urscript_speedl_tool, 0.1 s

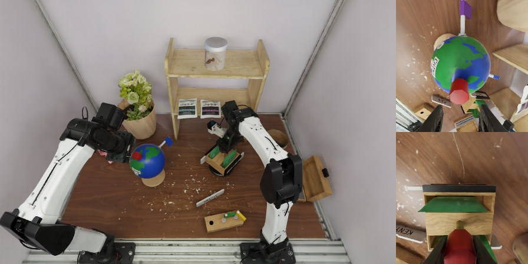R 117 730 511, -17 98 15, 68 1 73, 30. L -248 611 409, 18 92 34, 17 -37 91, 47. Camera 883, 0 77 64, 100 0 0

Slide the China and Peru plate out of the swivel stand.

speedl(in_tool([0.002, 0.006, -0.003, 0.00, 0.00, 0.00]), a=5) # right
rq_move(216) # right
speedl(in_tool([0.000, 0.000, 0.000, 0.00, 0.00, 0.00]), a=5) # left
rq_move(125) # left
